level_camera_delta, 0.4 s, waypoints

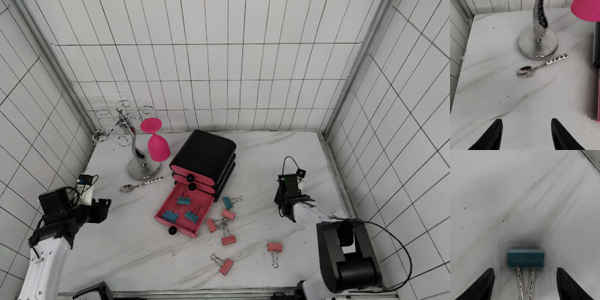R 260 852 482, 29 75 59, 90 -1 -43, 67. L -421 746 403, 5 65 75, 100 0 -7, 55. Camera 901, 0 76 65, 100 0 0

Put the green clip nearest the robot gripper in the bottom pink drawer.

R503540514500497502501 L500500500500500500501
